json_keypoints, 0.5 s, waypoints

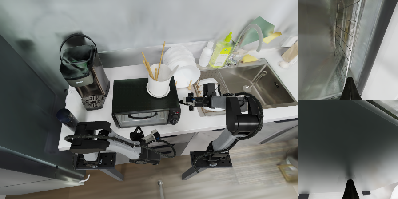R 301 -153 116, 18 94 -29, 91 -4 42, 0. L 151 79 95, 95 5 -32, -30 -19 -93, 0. Camera -181 11 899, 54 1 -84, -1 -100 -1
{"right": {"points": [279.7, -265.9, 150.8, 291.8, -152.6, 111.9, 310.0, -153.4, 120.2]}, "left": {"points": [37.1, 73.5, 132.6, 147.8, 77.4, 85.4, 153.8, 81.1, 104.1]}}

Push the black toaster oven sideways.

{"right": {"points": [270.9, -233.3, 166.9, 274.2, -117.5, 133.9, 291.4, -116.8, 144.2]}, "left": {"points": [37.1, 73.7, 132.7, 147.8, 77.5, 85.4, 153.8, 81.3, 104.1]}}
